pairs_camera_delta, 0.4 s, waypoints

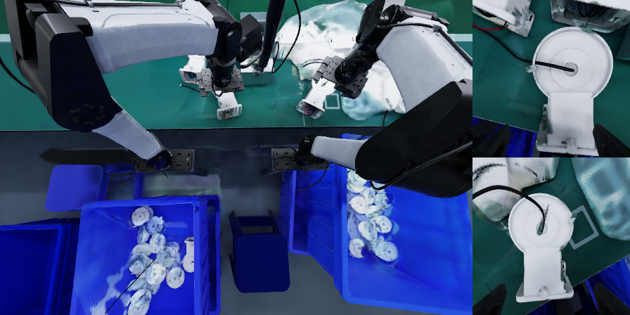R 315 -236 511, 15 -4 99, 85 51 -10, 91. L -56 -227 523, -15 -1 99, 97 -21 14, 86. Camera 961, 1 -17 -98

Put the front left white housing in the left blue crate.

R: position x=-6 y=-6 z=+7 rotation rx=-0.1 ry=-1.9 rz=-1.7 grip=-1 | L: position x=+20 y=-13 z=-9 rotation rx=+3.9 ry=+4.7 rz=+0.9 grip=+1
